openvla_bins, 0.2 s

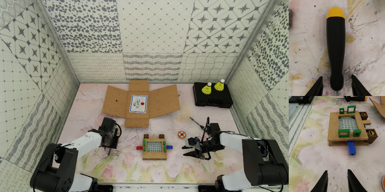R 216 297 819, -85 35 40, -1 -76 65, 32. L -190 274 899, 5 39 92, 99 11 -10, 46. Camera 882, 0 -64 -77

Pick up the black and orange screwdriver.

128 128 128 128 128 128 94 128 128 128 128 128 128 117
